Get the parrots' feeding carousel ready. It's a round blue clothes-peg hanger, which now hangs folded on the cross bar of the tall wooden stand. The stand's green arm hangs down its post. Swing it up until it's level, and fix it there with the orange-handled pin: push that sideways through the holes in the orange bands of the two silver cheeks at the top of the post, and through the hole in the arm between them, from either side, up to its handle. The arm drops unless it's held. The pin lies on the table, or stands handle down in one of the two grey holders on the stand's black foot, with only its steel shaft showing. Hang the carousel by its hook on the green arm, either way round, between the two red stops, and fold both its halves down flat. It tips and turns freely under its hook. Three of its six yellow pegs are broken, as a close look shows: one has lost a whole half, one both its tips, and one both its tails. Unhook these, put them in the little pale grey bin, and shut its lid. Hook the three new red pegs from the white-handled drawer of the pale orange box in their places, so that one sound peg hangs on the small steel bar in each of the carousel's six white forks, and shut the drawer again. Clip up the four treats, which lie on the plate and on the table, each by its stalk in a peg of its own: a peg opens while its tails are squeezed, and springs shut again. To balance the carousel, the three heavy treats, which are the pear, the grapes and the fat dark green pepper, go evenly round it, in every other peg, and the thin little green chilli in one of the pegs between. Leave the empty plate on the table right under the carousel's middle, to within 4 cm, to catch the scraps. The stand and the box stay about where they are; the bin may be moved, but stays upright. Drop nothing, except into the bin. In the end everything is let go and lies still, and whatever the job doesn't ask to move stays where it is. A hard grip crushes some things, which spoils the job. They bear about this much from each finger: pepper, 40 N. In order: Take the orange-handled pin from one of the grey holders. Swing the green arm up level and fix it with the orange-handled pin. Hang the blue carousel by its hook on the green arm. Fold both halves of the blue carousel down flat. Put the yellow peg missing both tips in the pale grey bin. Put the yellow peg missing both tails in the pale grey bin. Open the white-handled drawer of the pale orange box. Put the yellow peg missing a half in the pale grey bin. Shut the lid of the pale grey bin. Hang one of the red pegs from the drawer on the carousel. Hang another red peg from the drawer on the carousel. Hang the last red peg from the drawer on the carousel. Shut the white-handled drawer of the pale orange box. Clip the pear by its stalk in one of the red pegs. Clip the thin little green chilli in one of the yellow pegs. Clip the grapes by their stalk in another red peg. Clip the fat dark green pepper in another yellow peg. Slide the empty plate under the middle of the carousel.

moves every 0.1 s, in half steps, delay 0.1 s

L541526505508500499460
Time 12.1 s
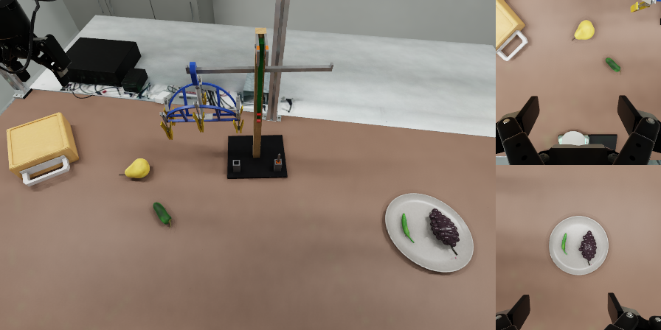C556 R640597331500600497600500504088e624542215 L391596366498600499599502486088e366543251

L580552507516502496460
L616576508522502495460
L631588498524502495461
L630586492524500495476
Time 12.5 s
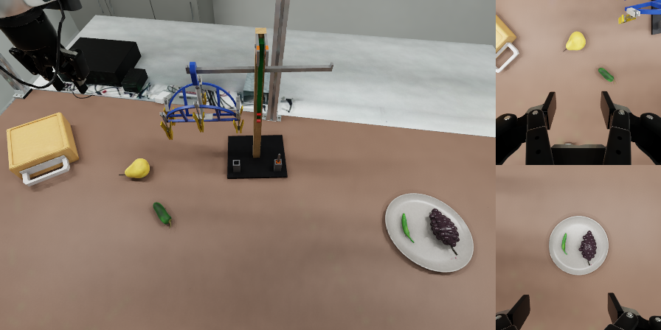C556 R640597331500600497600500504088e624542215 L403604369500600506599501484050e367543251

L622580489526500496486
L614576493528500498500
L610574495528500498500
L613574499528500498500
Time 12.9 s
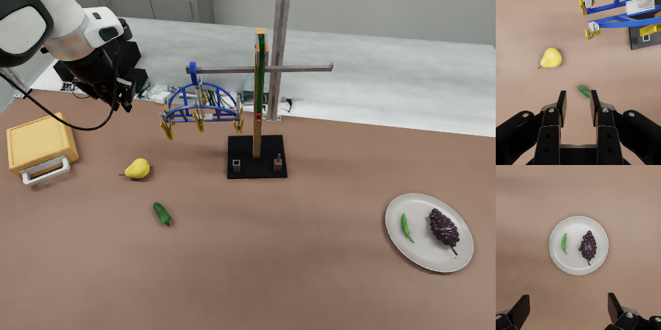C556 R640597331500600497600500504088e624542215 L425618370504598518598499483030e370543250

L615576502528500498500
L618580508528500496500
L623584514526500496500
L625586515525500495500
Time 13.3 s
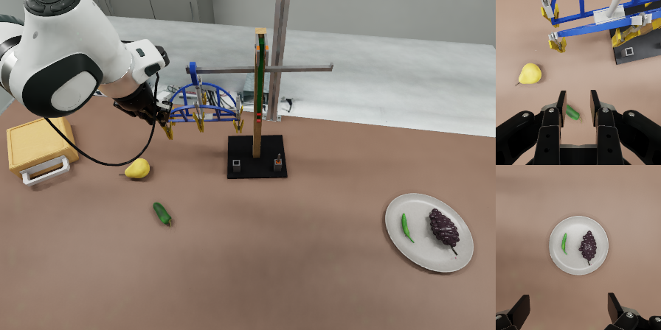C556 R640597331500600497600500504088e624542215 L443630369506595531598500482030e374544252

L628584519525500495500
L632584518525502495500
L634582520525502495500
L636580522525502493500
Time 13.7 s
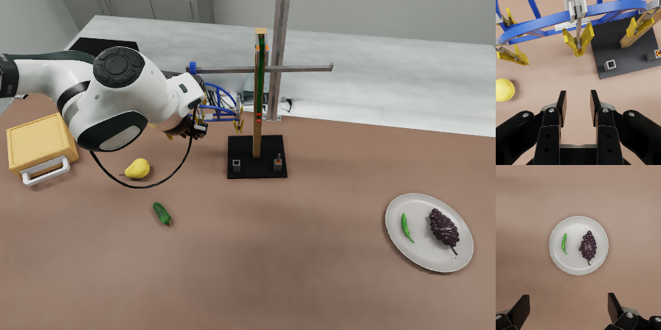C556 R640597331500600497600500504088e624542215 L462644370508590543598501481030e380548260

L637576530525502493500
L638576534527500492500
L640576535527500492500
L644576537527502492500
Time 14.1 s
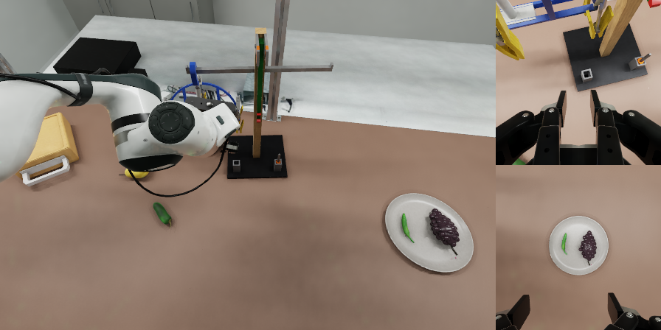C556 R640597331500600497600500504088e624542215 L481657371511584554598500479030e390555268

L646576537527502492500
L647576539529502492500
L649576538529502492500
L647576539529502492500
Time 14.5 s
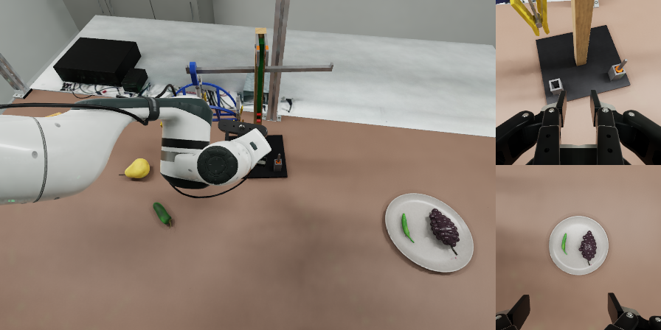C556 R640597331500600497600500504088e624542215 L500670372514577563598500479030e405568273

L647576541531504494500
L619570556525502495500
L595564572522500495500
L560538567516498496500
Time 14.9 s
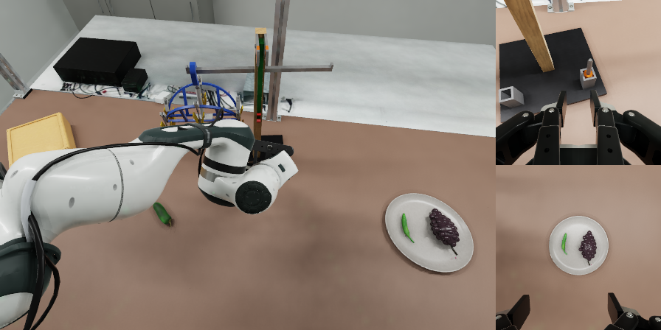C556 R640597331500600497600500504088e624542215 L519683374517570570597500476030e418584276

L534512556514498496500
L519492538512498498500
L511480525510500499500
L509478519508500499500
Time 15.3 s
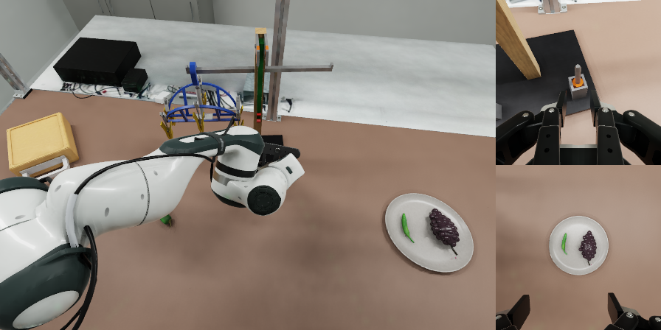C556 R640597331500600497600500504088e624542215 L524689379518567572597500477030e422595278

L504482516506500499500
L502488512
L501496506
hold
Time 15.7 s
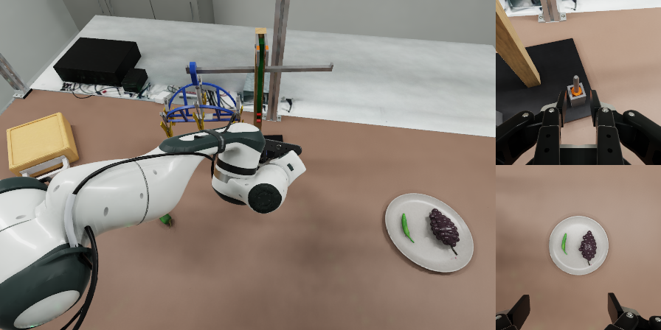C556 R640597331500600497600500504088e624542215 L524686381518565574597500476030e422595278

hold
hold
hold
hold
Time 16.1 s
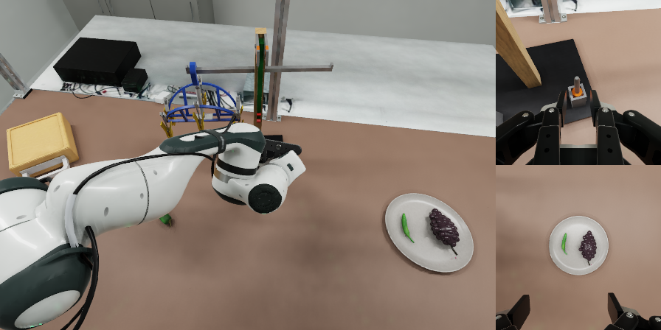C556 R640597331500600497600500504088e624542215 L524686382518565574597500477030e422595278

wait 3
L501506510
L501516522502498500500
L502524532
L505530538
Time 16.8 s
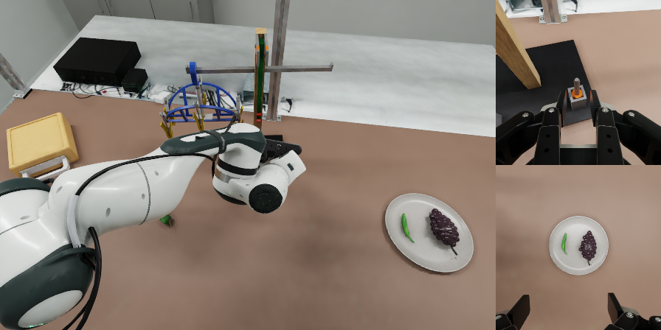C556 R640597331500600497600500504088e624542215 L525687383518564574597500477030e423597279

L507534539
L510534541
L507526533
L505518522
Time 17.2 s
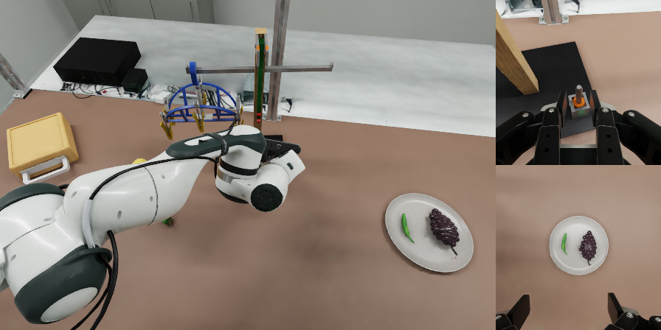C556 R640597331500600497600500504088e624542215 L525691388517563576598500478030e423604281

L504510512
L503504506494502503500
L503502504494502503500
L501504504492502503500
